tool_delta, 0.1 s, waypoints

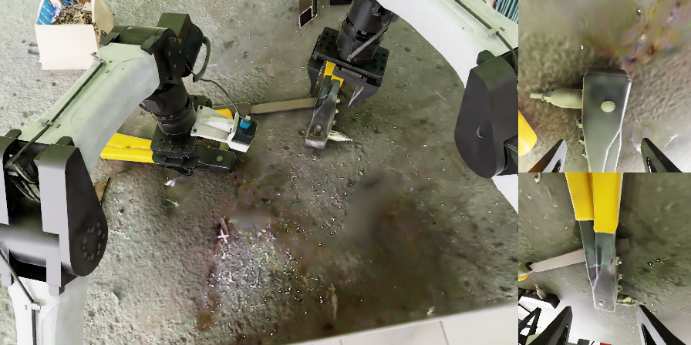R 29 650 476, -33 94 -12, 90 28 -34, 62. L -204 687 409, -2 100 -1, -17 -1 -98, 71. Camera 718, -12 88 46, 99 14 0

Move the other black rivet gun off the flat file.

R500500500499500499499 L503501515500501499501
